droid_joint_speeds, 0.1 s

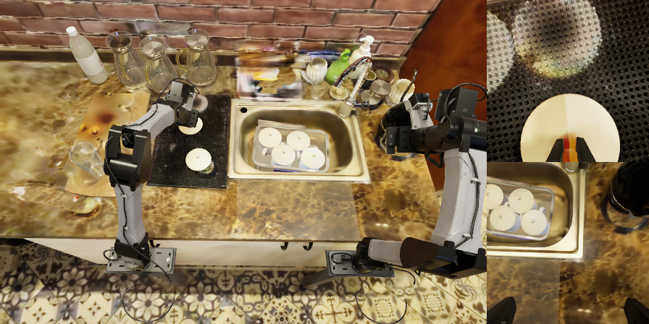R joints -13 76 98 -84 -5 -12, 275 -394 306, 48 0 -88, 1 -100 1, 92. L joints -12 124 94 -30 0 -1, 520 242 46, 48 -10 -87, -21 -98 0, 12. Camera -140 47 964, 46 -2 -89, 1 -100 2

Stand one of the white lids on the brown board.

[0.00, 0.00, 0.00, 0.00, 0.00, 0.00, 0.00, 0.00, -0.02, 0.05, -0.06, 0.00, 0.00, 1.00]
